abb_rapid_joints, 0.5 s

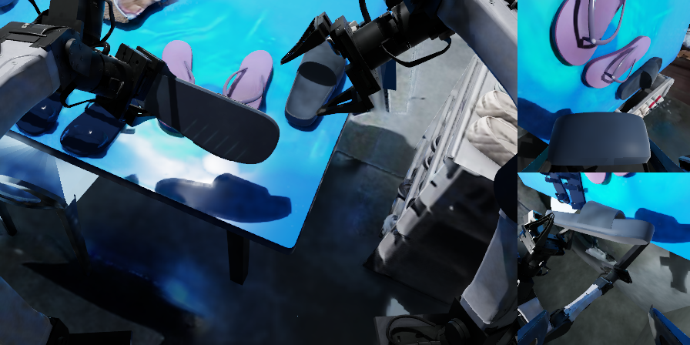R joints 16 110 111 -80 -50 44, 336 -76 266, -10 78 -62, -42 -59 -68, 91. L joints -11 98 80 -41 27 -66, 401 153 175, 37 -53 -77, 61 -49 63, 67. Camera -76 36 729, 50 -6 -86, -6 -100 4
T_ROB_R: MoveAbsJ [16.3,109.9,110.8,-80.3,-50.4,43.9], vmax, fine, tool0;
T_ROB_R: g_MoveTo 91.5;
T_ROB_L: MoveAbsJ [-11.0,98.1,79.6,-40.8,26.9,-65.8], vmax, fine, tool0;
T_ROB_L: g_MoveTo 67.2;

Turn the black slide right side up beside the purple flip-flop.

T_ROB_R: g_MoveTo 91.8;
T_ROB_L: MoveAbsJ [-12.9,85.2,65.5,-21.8,32.1,-54.3], vmax, fine, tool0;
T_ROB_L: g_MoveTo 26.6;
